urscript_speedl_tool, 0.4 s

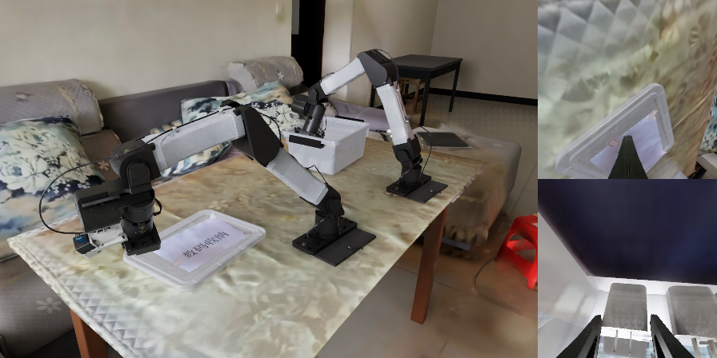R 120 507 1437, -35 90 -26, 74 10 -66, 51. L -278 470 728, -25 87 43, -44 -49 75, 0. Camera 553, 0 39 92, 100 0 0

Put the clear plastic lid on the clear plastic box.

speedl(in_tool([-0.030, -0.010, -0.143, -0.01, 0.01, 0.00]), a=5) # right
rq_move(116) # right
speedl(in_tool([0.000, 0.000, 0.000, 0.00, 0.00, 0.00]), a=5) # left
rq_move(255) # left
